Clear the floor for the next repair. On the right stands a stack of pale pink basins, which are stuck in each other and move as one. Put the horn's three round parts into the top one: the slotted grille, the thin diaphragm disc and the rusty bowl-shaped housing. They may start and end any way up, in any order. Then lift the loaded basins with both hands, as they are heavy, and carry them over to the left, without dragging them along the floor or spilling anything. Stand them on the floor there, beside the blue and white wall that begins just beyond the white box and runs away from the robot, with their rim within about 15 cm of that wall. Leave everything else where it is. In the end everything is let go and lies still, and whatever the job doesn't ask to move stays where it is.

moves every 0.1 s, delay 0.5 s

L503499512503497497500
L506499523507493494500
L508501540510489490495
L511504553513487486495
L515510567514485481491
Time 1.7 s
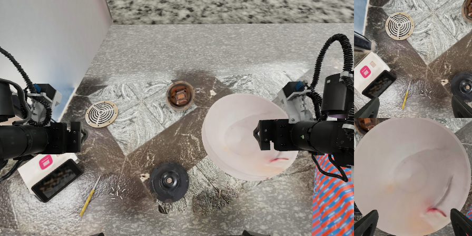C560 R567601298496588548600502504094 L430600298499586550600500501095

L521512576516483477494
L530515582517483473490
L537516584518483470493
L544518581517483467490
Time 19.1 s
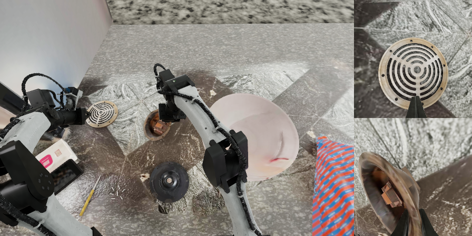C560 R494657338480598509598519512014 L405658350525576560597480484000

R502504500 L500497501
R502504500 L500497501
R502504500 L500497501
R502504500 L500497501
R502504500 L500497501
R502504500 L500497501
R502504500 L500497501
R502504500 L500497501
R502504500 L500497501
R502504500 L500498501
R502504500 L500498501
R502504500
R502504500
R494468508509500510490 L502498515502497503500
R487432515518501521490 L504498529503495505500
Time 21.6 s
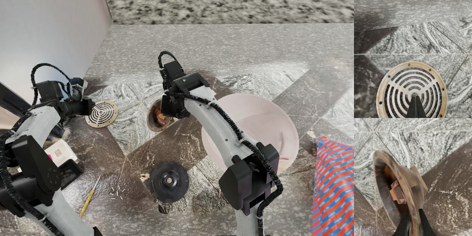C560 R497636337477592531596527492012 L409656362522571567598485484000

R560390468525544536490 L536555459476502486500
R567396468526544535490 L541538463480503486500
R576409468527545533490 L545532462481502486500
R583420469528546530490 L548530458479502487500
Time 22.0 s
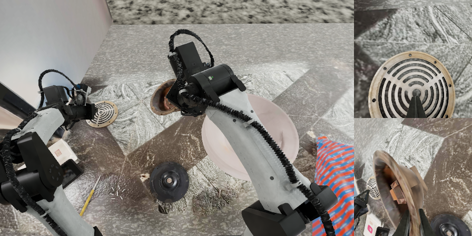C560 R505610330481584551579544458012 L409664359522576561598483487000

R587436464527545526490 L552529453477502487500
R586446461526545523490 L553527451476502486500
R576466464520539518490 L555525448476502486500
R565482468515534514490 L556522448476502486500
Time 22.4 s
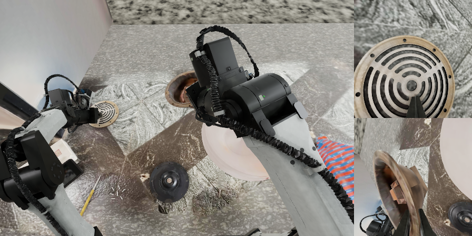C560 R519594320490576565546561436012 L413668355527579555596476486000

R540510485502520509490 L555517449477503487500
R519531499491508505490 L554512453479503487500
R506534508488501505490 L551508456481503488500
R500534511488498506490 L549508457482503489500
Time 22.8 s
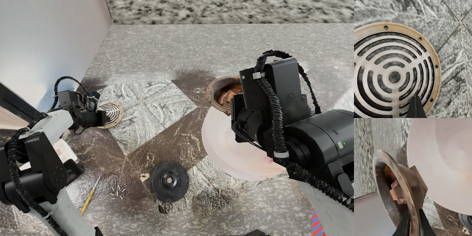C560 R543592308511572569507568427012 L425669349535581546593467486000

R500513516501498506490 L545509459483503490500
R501494520514499505490 L542510459483503490500
R499482519520499504490 L535511463484503492500
R498478518523499504490 L530511466485502493500
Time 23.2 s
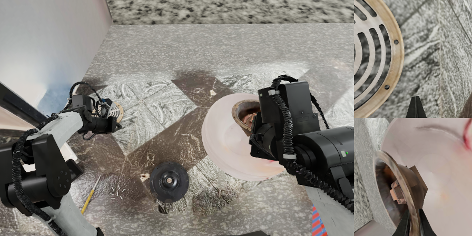C560 R557607301524583551487555417012 L439670339545583533589457486000

R497484505513499504490 L521508481491502495500
R498492492502498503490 L514504493497501497500
R497496487497498503490 L503496505503500499500
R497500483494497503490 L495489513507499500500
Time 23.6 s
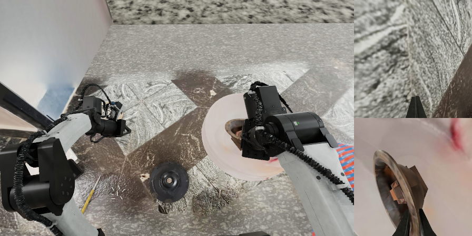C560 R557624301521592532484536408012 L451669333552582526585450485000

R496504481492497503490 L496484507505500499500
R496508477489497504490 L500482499502501497500
R497500483494498503490 L498486487494503496500
R498492488499498502490 L496491477487504495500
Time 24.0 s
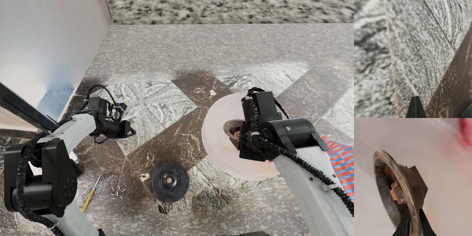C560 R557628302521592535484538409012 L456669331555580523584448484000

R498496491499499502535 L482493477482506491500
R498500494498500501535 L471496477479506488500
R499500494498500501526 L462507482478505485500
R499496495 L461519481477504484500
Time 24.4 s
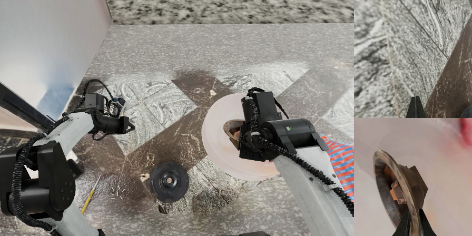C560 R557628302521592535484538409012 L455663335555578530583449480000

R500492494 L474526478478503485500
R500490494 L484524480482503486500
R500490494 L497526481486503489500
R500490494 L504531486490502492500
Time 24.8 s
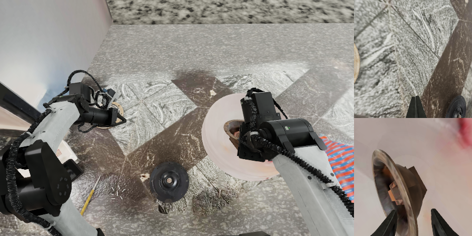C560 R557629301521592533484536408045 L446652339559576528581445479000

R500490494 L509531485489502493500
R500490494 L509531485489502494500
R499490494 L509530485489502494500
R499491495 L509530485489502494500
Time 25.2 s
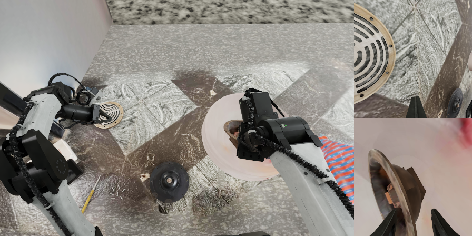C560 R557630301521593531484535408045 L432653341563574524577439484000

R499493497 L509530485489502494500
R499495499 L509530485489502494500
R498495500 L509530485489502494500
R498495500 L508527486489501494500
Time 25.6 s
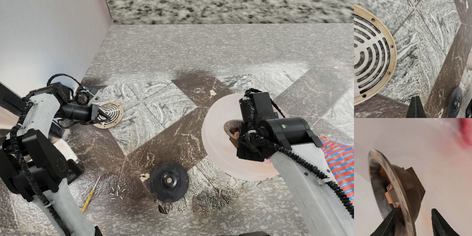C560 R557630301521593531484535408045 L431653341564573524577438483000

R498495500 L507518489492501495500
R498495501 L505506492495500497500
R498495501 L504499494497500498500
R498495501 L504498494497500498500
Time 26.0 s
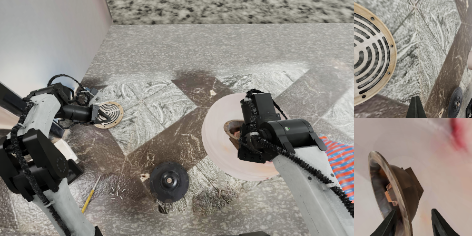C560 R557629300521593532484535408045 L432655340565573522576437484000

R498495501 L504498495497500498500
R498495501 L504498495497500499500
R498495501 L503498495497500499500
R499495501 L503498495497500499500
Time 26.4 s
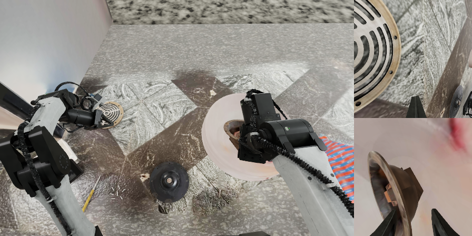C560 R557629300521593531484535408045 L432661338567572517574434487000

R499496501 L503498495497500499500
R499498501 L503498495497500499500
L503498495497500499500
L502498495497500499500
L502498496
L501498497
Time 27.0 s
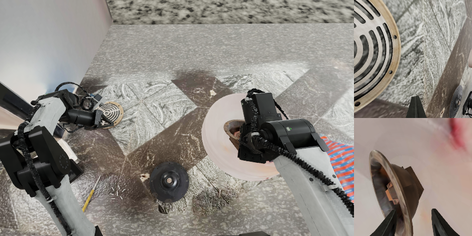C560 R557628300520592532484536408045 L432661338567572517574434487000

L501498499
hold
hold
hold
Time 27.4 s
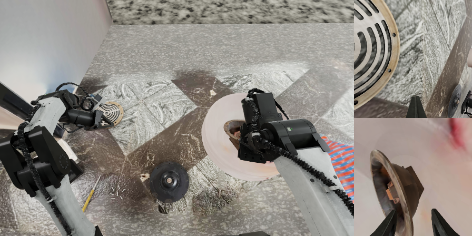C560 R557628300520592533484536408045 L433661337568572516573433488000

hold
hold
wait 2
R500496497500499501500 L492497507499494509514
R500492495501498502500 L485495513498489518507
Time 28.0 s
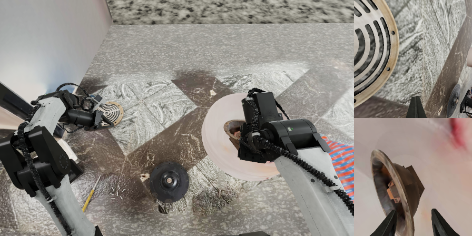C560 R557628300520592533483536408045 L433661337568572516573433489000

R499493495 L475496521498481524509
R500494495 L468493528501477528500
R501497496 L460486535504469530515
R501498498 L453481540507463532511
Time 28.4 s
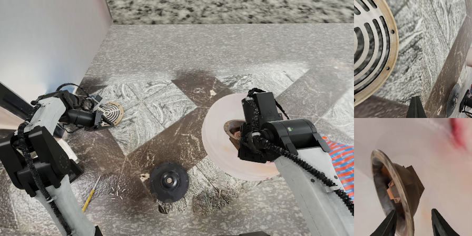C560 R557628300520592533483536408045 L433661337568572515573433490002

R502498498 L448470547512458532517
R502498498 L444459552516456531512
R502498498 L443469550514455531517
R502498498 L441482545510454531512
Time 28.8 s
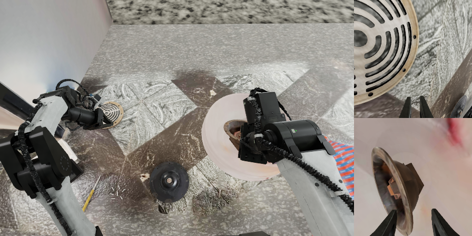C560 R556626299518592534483537408045 L429663340553583519584446505015

R502498498 L443488538506455532518
R502498498 L444495532503457533512
L448500531504458533517
L450499530507459533511
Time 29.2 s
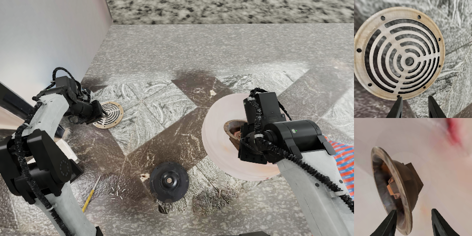C560 R556626299517593534483536408045 L419661349521592532589468533036

L457495534513464530514
L462491539519469528509
L466508527514479520505
L468525518510487514500
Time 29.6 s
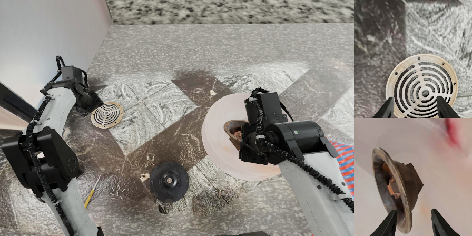C560 R556625299517592534484537408045 L408659360485592536577488563059

L480529511506493507500
L492529509505496504500
L498518505504496502500
L502508501504496501500
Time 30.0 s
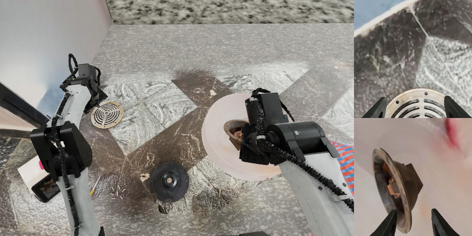C560 R556625298517592534485537408045 L400663369456584532559500581075

L510511491499497499500
L517517479494498497500
L526518474491499496500
L534519469489500494500
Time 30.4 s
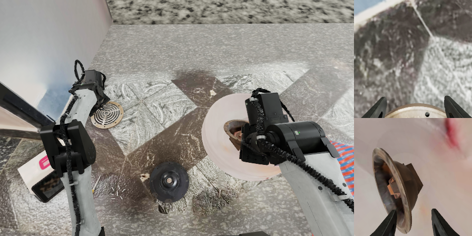C560 R556625298517592534485537408045 L399672370453583531556501583076

L539517467489500493500
L543517463489499492500
L548515460488498491500
L551514457488498490500
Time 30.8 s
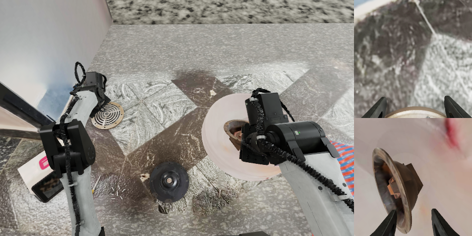C560 R556625298517592534485537408045 L400673369453583531554499584076

R500497497499501499500 L554513454487498489500
R501494494 L556512451487498489500
R501487489500502498500 L555510451487498489500
R501480486501503498500 L553509451487498489500
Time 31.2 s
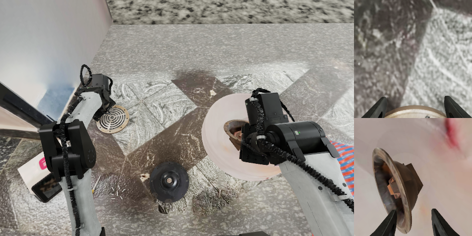C560 R556625298517592534485537408045 L409673363457586528554499584076

R500468482503504497500 L549508454488499491500
R499460479504504497500 L544506457488499492500
R496447479512501497500 L537505462489499494500
R495439478518499496500 L531505466491499495500
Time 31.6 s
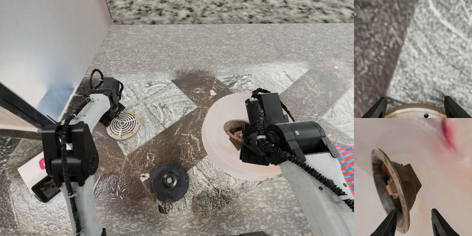C560 R557625298518593533485536408045 L423673354464590523553499585076

R474447508519485491490 L519501480496499499500
R453458540517473486490 L509497493501499503500
R437479558510466481483 L494491497501500506500
R428491564507464478488 L483485498500500508500
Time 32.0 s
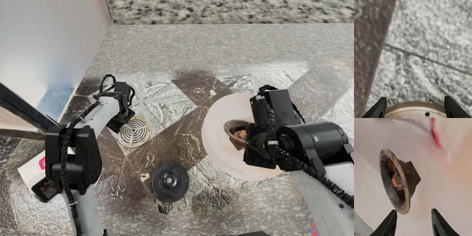C560 R555615294518591537483540410045 L437674345472594517553500585076

R422496557508465479483 L482482500497502501495
R420491547511465481489 L483479502493504495495
R419493542514467484488 L483463511498512488487
R417502541514469485493 L485456516503518483490
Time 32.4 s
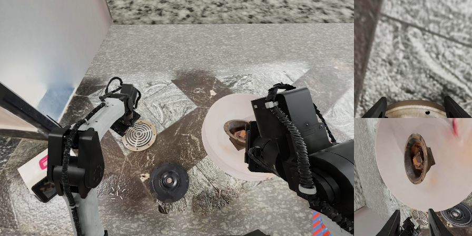C560 R546598295514582556503556417034 L442674342475596515553501585076

R418524539512472485495 L490472510507530480484
R419539538511474486500 L496482509513538479488
R425550536511476490496 L500483502517543479482
R429559534510477492500 L502476500521545480488
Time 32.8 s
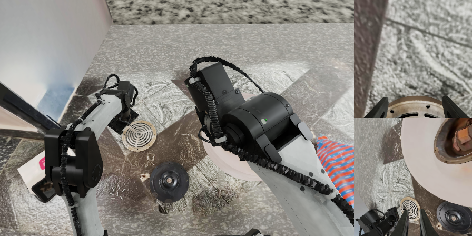C560 R522600310507580560544551426013 L441669342479597513556501583069

R437566531510479494500 L502475499521545478483
R440568528511479495500 L502479496518546478488
R447572520511480496500 L502486494517545477482
R452574516511480496500 L503492493515544476488
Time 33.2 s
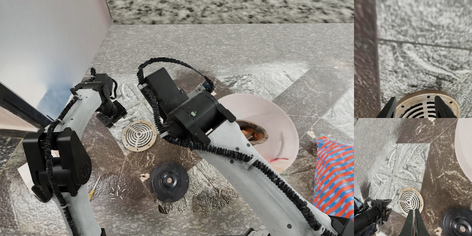C560 R500609320498577564571546447001 L437665342505599513572487568048

R465572511510484498500 L501501495515538476487
R475570510508488499500 L500505494515533476492
R487561508507492500500 L497507497515525480488
R493554507505496501500 L494508502516518484493
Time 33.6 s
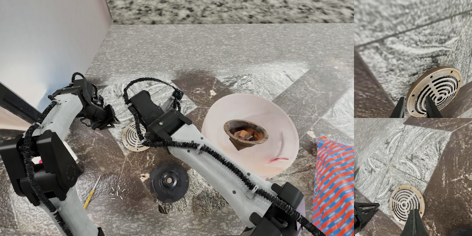C560 R487632327494576565585538463000 L436661339535592516586461533025

R497543504504498502500 L495519504512511491500
R498535502504499502500 L497530505508506497500
R497526501504500502500 L499528504504503500500
R496521502503500501500 L499525503503501502500
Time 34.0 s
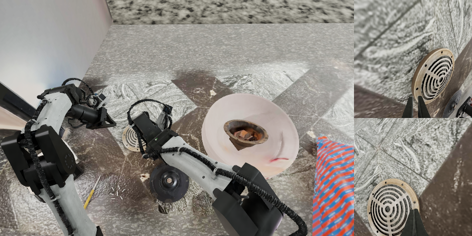C560 R482657328491575565592532476000 L434662338560579510580440499004

R494516503503500501500 L499519504
R495515503503500501500 L498515504
R496514501503501500500 L497512504503500500500
R498515499503502499500 L497512503503500499500
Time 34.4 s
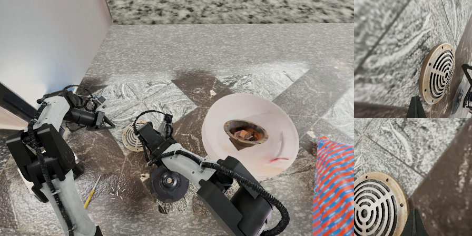C560 R483669327490575565593531478000 L432667338568572509573433486000

R499515498502502499500 L498511502
R501514499502502499500 L499511502
R500513500502502499500 L499511502
R500513500502502499500 L499511501
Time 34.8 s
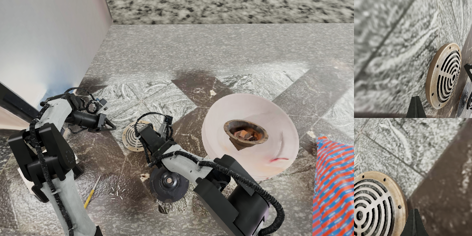C560 R483671327489574566592532479000 L432670338568573510573433485000

R500513500502502499500 L499511501
R500513500502502499500 L498510501
R500513500502502499500 L498507502
R500511499 L498506502
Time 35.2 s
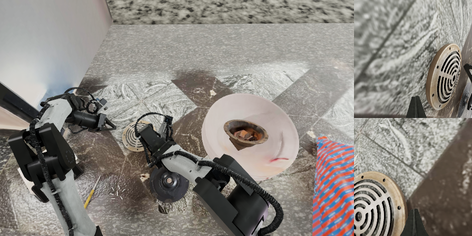C560 R483671327490574566592532479000 L433670338568572510573433485000

R498506499 L498505502
R497502499 L498505502
R498502499 L498506502
R498502499 L498505502
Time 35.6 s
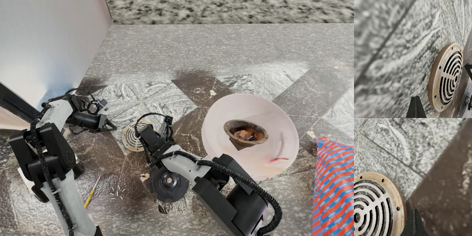C560 R483672328491574566592531478000 L433672338569572510572433484000

R498502499 L498505502
R498502499 L498505502
R498502499 L498505502
R498502498 L498505502
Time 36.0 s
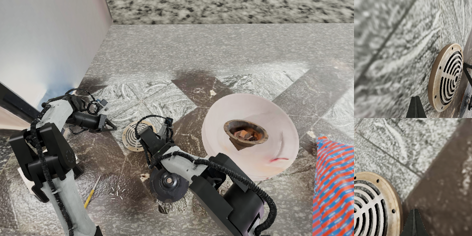C560 R483674328492573567592531477000 L433672338569572510572433484000

R499502498 L498505501
R499502498 L498504501
R499502498 L498502500
R499502498
R499502498
R499502498
R501503494 L505503492499500501500
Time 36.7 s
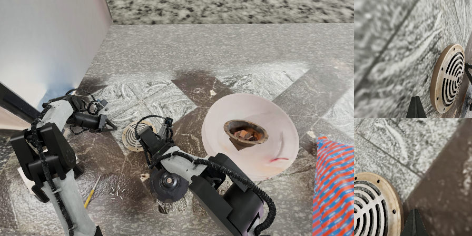C560 R483674328492573568592531477000 L433673338569572511572433483000

R502505490498498500500 L511505484497500502500
R502506491 L514508480497501503500
R502508491497498500500 L514510480496501506500
R500509491495497499500 L512510487496502508500
R498509490494497498500 L511509491496502509500
R496512489493497498500 L509511493495503510500
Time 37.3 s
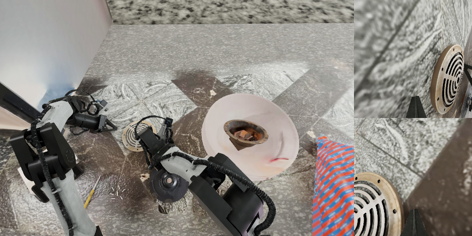C560 R483674328492572569592532477000 L433673338571570512571431484000

R494514489492497498500 L509513493495503511500
R490516488491496498500 L507516491494503512500
R486518487490495498500 L505519489493503513500
R480515486490492501500 L507522487491503511500
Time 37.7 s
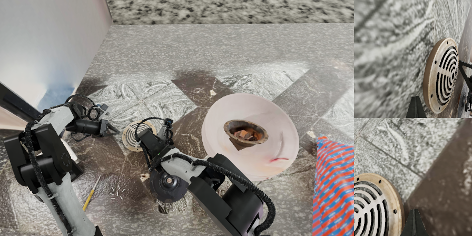C560 R483674328492571570592533478000 L437673334574566514568428484000

R475512485491490504500 L509524484489504510500
R464507484491487509500 L516525480486505508500
R452501483492484513500 L523525476484507506500
R439491483494481518500 L529523473482507503500
